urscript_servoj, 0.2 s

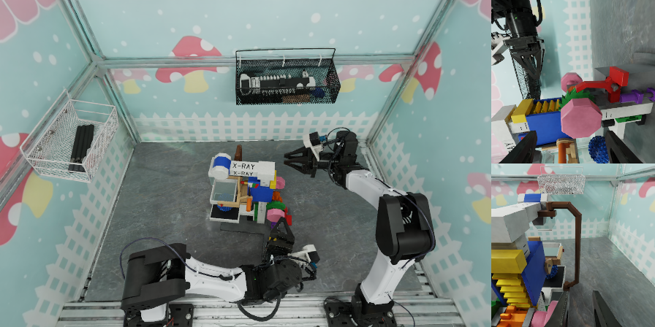R joints 5 105 71 17 -77 -16, 414 -99 263, 12 99 -6, 99 -12 0, 25. L joints -84 99 49 31 -71 77, 205 -61 188, 97 -19 -11, -10 11 -99, 71. Camera -121 48 892, 63 -1 -77, -1 -100 0
servoj([0.0938, 1.8310, 1.2475, 0.3015, -1.3525, -0.2798]) # right
rq_move(188) # right
servoj([-1.4602, 1.7260, 0.8569, 0.5451, -1.2377, 1.3456]) # left
rq_move(63) # left

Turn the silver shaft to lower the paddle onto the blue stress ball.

rq_move(190) # right
servoj([-1.4731, 1.7951, 0.7921, 0.8564, -1.3215, 1.4780]) # left
rq_move(62) # left
